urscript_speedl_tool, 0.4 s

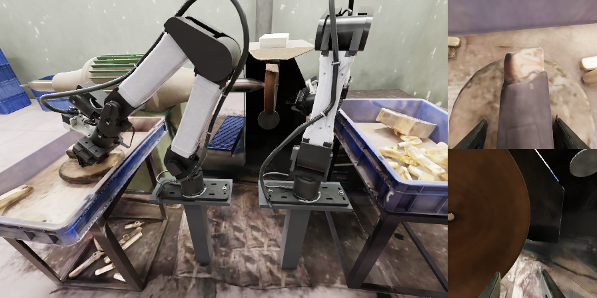R 256 325 817, -58 37 73, 69 70 20, 40. L -406 327 508, -69 70 20, 27 0 96, 71. Camera 762, -3 54 84, 100 6 0

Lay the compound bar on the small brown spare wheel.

speedl(in_tool([0.000, 0.000, 0.000, 0.00, 0.00, 0.00]), a=5) # right
rq_move(144) # right
speedl(in_tool([0.073, 0.001, -0.148, 0.01, -0.02, 0.01]), a=5) # left
rq_move(55) # left
